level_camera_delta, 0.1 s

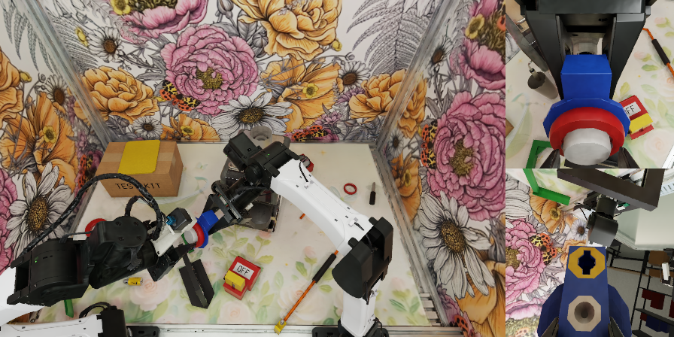R -107 579 312, -73 53 -42, 60 23 -76, 32. L -152 564 271, 55 60 58, 58 22 -78, 44. Camera 883, 0 77 64, 100 1 0

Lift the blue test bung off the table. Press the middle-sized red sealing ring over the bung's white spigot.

R500500500500500500468 L504504505500499500499
